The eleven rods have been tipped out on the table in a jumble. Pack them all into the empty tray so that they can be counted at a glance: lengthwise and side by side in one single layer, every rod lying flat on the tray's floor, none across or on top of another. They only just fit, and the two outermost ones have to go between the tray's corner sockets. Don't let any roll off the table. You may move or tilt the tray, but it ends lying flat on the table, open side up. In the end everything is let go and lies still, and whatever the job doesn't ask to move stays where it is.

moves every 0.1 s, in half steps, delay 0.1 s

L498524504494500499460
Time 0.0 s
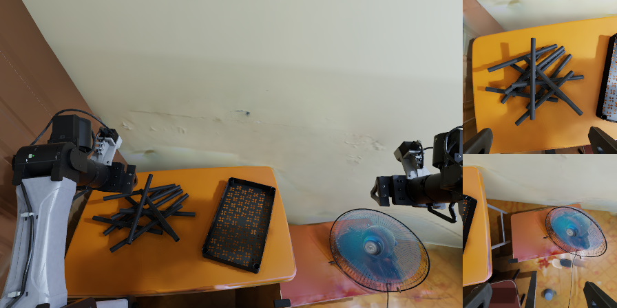C547 R603631338504587549600499494092 L425630347502586551600501494092

L497548508488500501460
L497570510484500500465
L494576515484500502485
L492574519486500502492
L493572523486502502500
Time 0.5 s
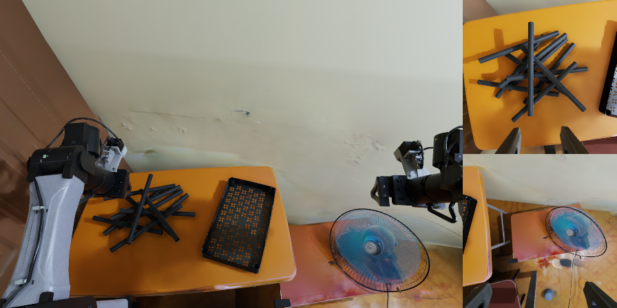C547 R603631338504587549600499494092 L425641347503591542600499495039

L494572521486502502500
L494572521485502504500
L494574519485502504500
L496574520485502504500
L496574520485502504500
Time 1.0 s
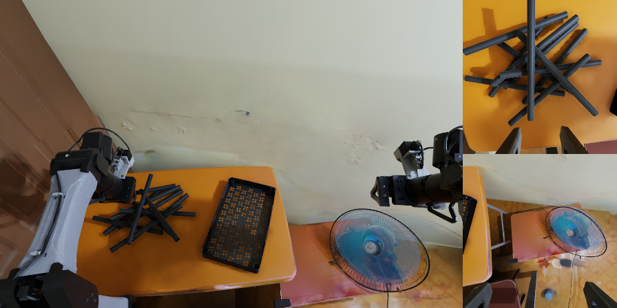C547 R603631338504587549600499494092 L424655350503595531600499495038

L496574522485502504500
L493572525483502504500
L491572529484502502500
L494550521488502503500
L494544521490504503500
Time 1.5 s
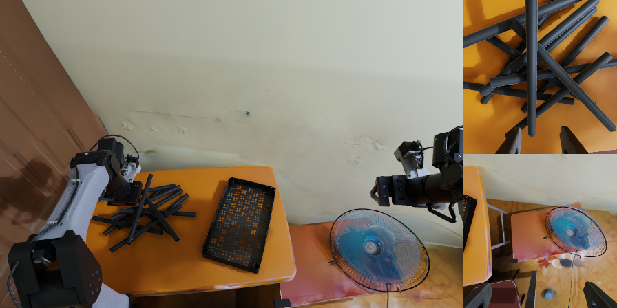C547 R603631338504587549600499494092 L422669354502598520600499495038

L492538521490504503500
L491540523488504503500
L492528517492504503500
L492512521496504504500
L491502523
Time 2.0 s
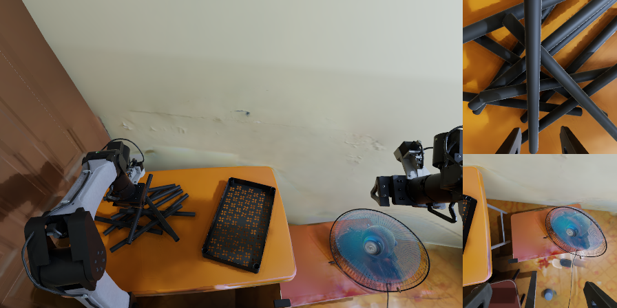C547 R603631338504587549600499494092 L421677357502599512600499495038

L489504525
L490508519498504502500
L492508519496504502500
L492506519
L492506519
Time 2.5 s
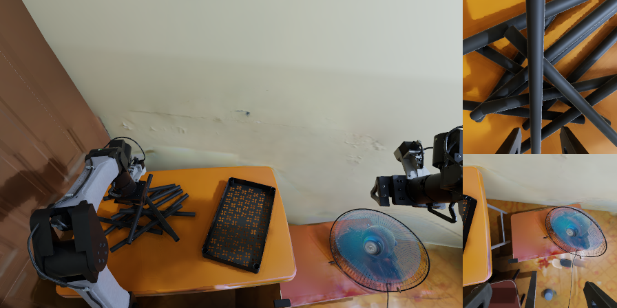C547 R603631338504587549600499494092 L421679361502599512600499494038

L493504513
L493500509
L493498507
L493496505
L493496505
L493496505
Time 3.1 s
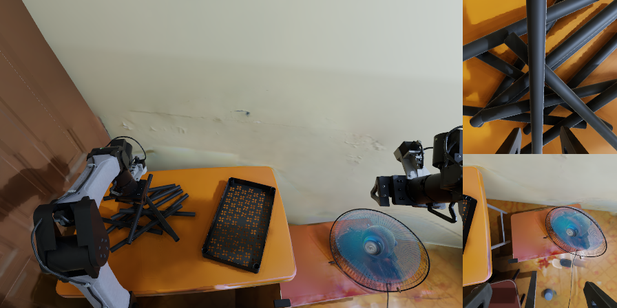C547 R603631338504587549600499494092 L421680362502599511600499494038

L494498501
L496500498
L496502496
L498500496
L498500496
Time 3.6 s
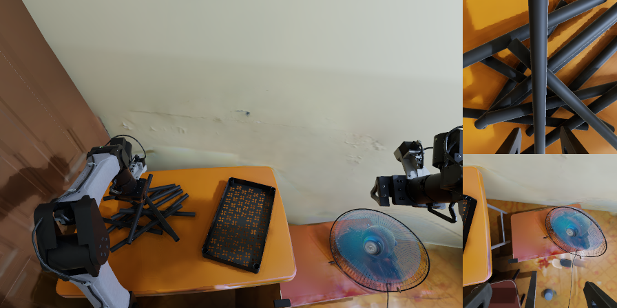C547 R603631338504587549600499494092 L420680363501599512600500493038

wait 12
L502516498498500502500
L500530500
L502532502
L502540502
L502542504
L501540508
L503532510
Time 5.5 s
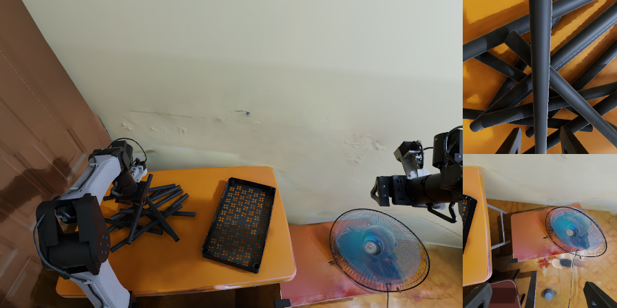C547 R603631338504587549600499494092 L420683362501600509600500493038

L503530510
L503532510
L503536508
L503536508
L503530508
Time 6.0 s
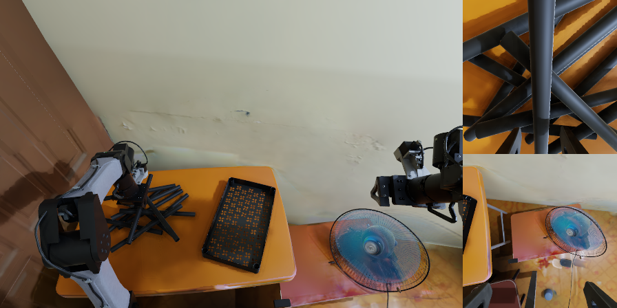C547 R603631338504587549600499494092 L419687362501600509600500493038

L503522508
L503518508
L503518506
L503518506
L504518504
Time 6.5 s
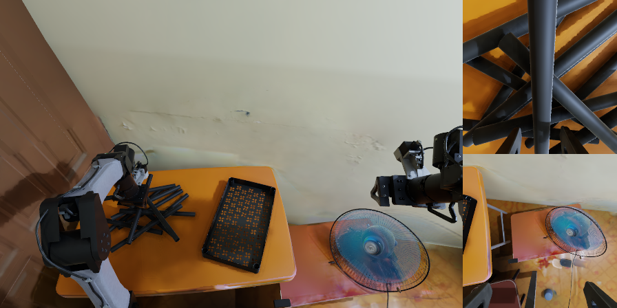C547 R603631338504587549600499494092 L419688363501600509600500493038

L504514504
L502508504
L502504504
hold
hold
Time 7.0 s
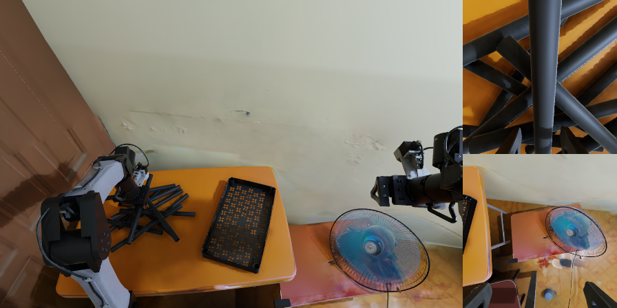C547 R603631338504587549600499494092 L419690364500599511600500493038

hold
hold
L502500498500500500462
L500500498500500500462
L500500498500500500484
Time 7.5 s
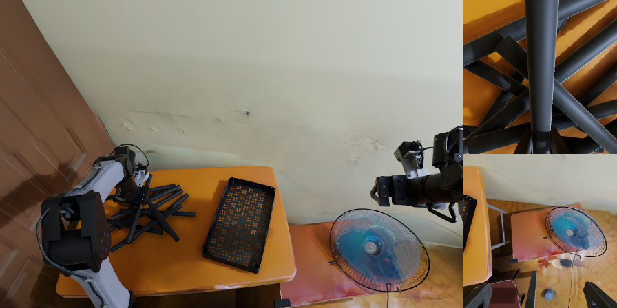C547 R603631338504587549600499494092 L419690363500599511600500493016

L500498500500500500485
L500498500500500500485
L502478500
L502458500
L500430502
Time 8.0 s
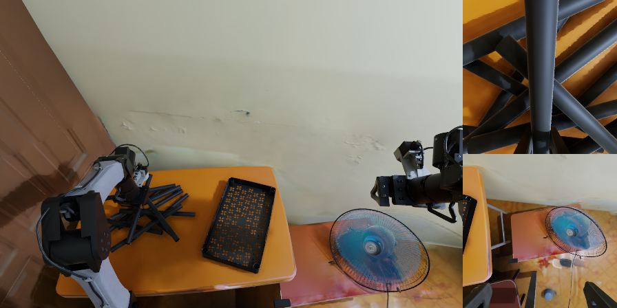C547 R603631338504587549600499494092 L419690363500599511600500493016

L500404502
L502422496
L504450484
L505472476494500499490
L504474482
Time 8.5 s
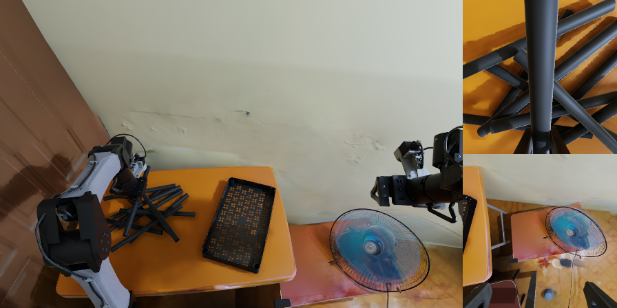C547 R603631338504587549600499494092 L419681366500599512600501493016

L501474488
L501474490
L501474494
L500476498
L500480500
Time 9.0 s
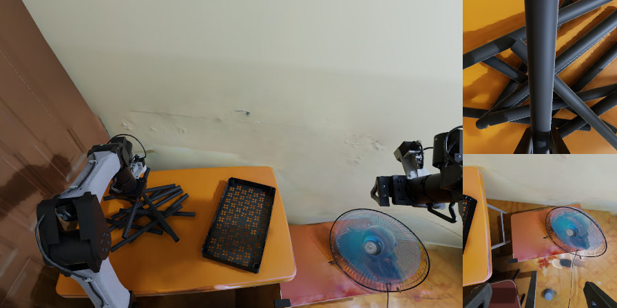C547 R603631338504587549600499494092 L419680364500600509600500493016

L500488500
L500494500
hold
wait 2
L524500501498502498490
L547498497498502496490
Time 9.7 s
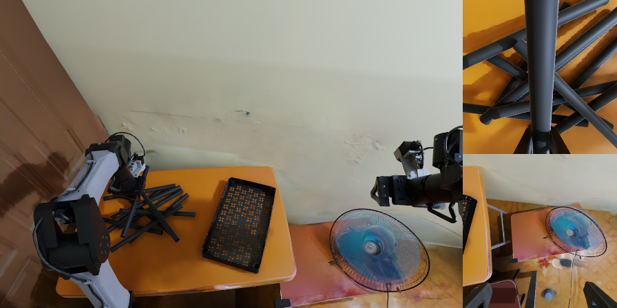C547 R603631338504587549600499494092 L419678364500599511600501493016

L567496493497504492490
L573494492497502490490
L572494488495502487490
L576494488496500483490
L580494489496500481490
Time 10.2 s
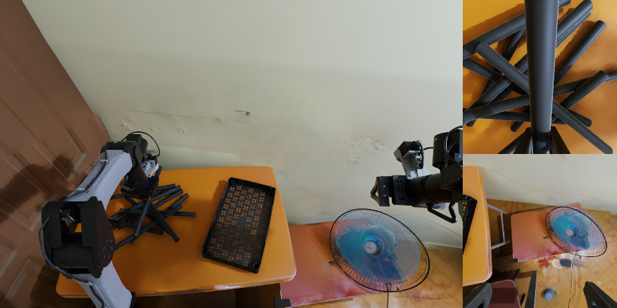C547 R603631338504587549600499494092 L431677363502600509599499488016

L582494489496500479490
L584494489494502479490
L584494489494502479490
L583494491494502479490
L584498489492500479490
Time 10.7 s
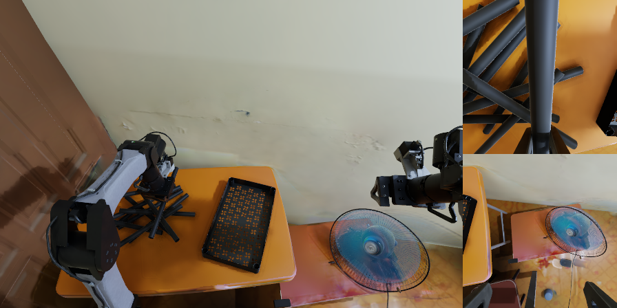C547 R603631338504587549600499494092 L446676362509599508598492484016

L584500489490500479490
L586504489490500479490
L586508489488500479490
L586514489486502480490
L585518491486502480490
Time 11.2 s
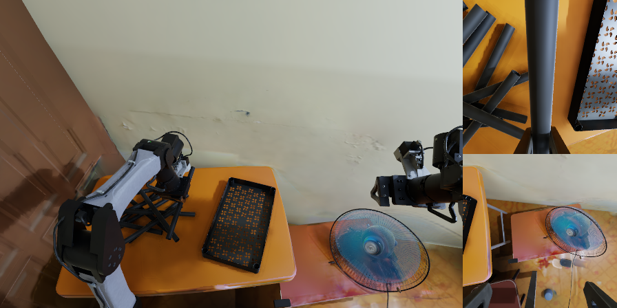C547 R603631338504587549600499494092 L461673360518598507597484481016

L585524491484502480490
L585528491484502482490
L587526495484500480490
L589526498486500480490
L591526500488502481490
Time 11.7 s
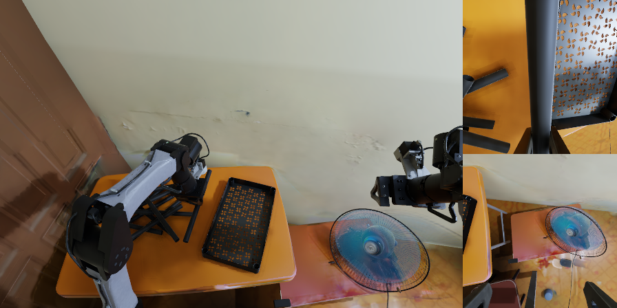C547 R603631338504587549600499494092 L475674357525597501595476478016

L590528502488502481490
L592528504488502479490
L594528508490502479490
L594528508490502479490
L598528509490502479490
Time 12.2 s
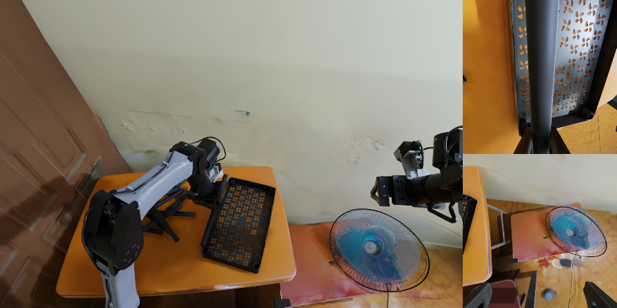C547 R603631338504587549600499494092 L489675354531595495592469477016

L598530507490502479490
L596530506490502479490
L596532506490502479490
L596530506490502477490
L598530507488504477490
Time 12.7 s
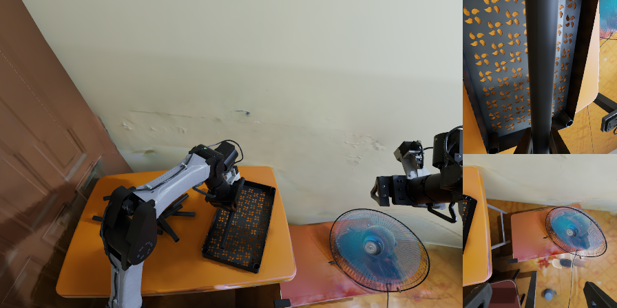C547 R603631338504587549600499494092 L503677353537593491589462475016

L598532505490502479490
L600534505490502481490
L594542502492502485490
L588548503493500487490
L568544505493498489490
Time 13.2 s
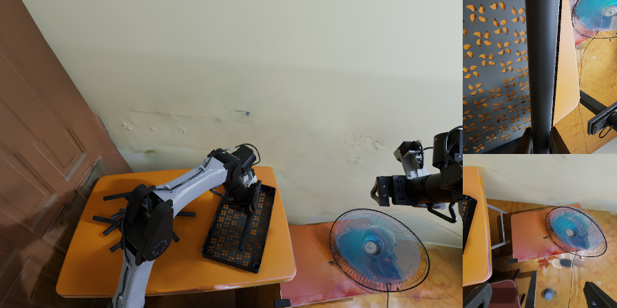C547 R603631338504587549600499494092 L518680352542590488586456474016

L553550508495498491490
L547550511495498489490
L541548512497500490490
L535554510495500491490
L529556507495500493490
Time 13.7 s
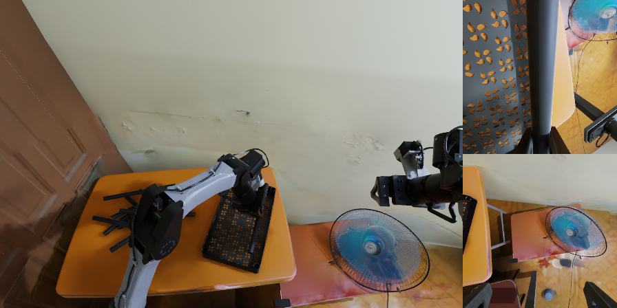C547 R603631338504587549600499494092 L524684352543589488586455475016

L526560505495500493490
L522556502492502495490
L518560498492502495490
L516562498492502497490
L516564498492502495490
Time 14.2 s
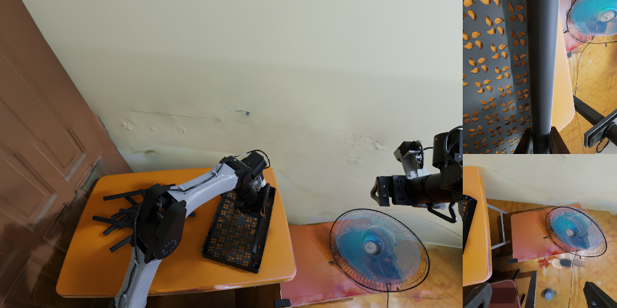C547 R603631338504587549600499494092 L526686353545589490585454475016

L514566498492502497490
L514562498492502497490
L514556498492502497490
L512552497492502497490
L513550495492502497490
